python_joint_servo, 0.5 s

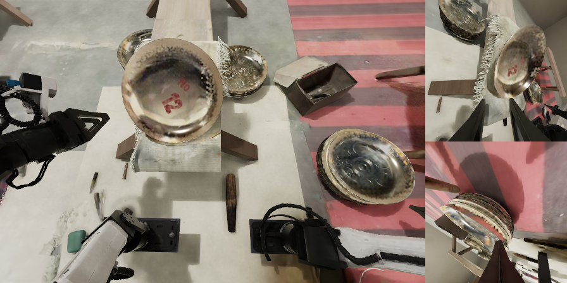R joints -90 131 89 -59 -27 16, 74 -574 143, 46 17 -87, -85 36 -38, 0. L joints 46 67 51 -59 53 24, 246 261 345, 68 -44 -58, -1 -81 59, 38. Camera 57 -2 708, 36 2 -93, 1 -100 -1
right.servo_j([-1.579, 2.288, 1.560, -1.034, -0.475, 0.279])
right.gripper.move(0.000)
left.servo_j([0.805, 1.166, 0.888, -1.021, 0.922, 0.420])
left.gripper.move(0.038)

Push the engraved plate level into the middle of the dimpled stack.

right.servo_j([-1.554, 2.342, 1.568, -1.048, -0.450, 0.330])
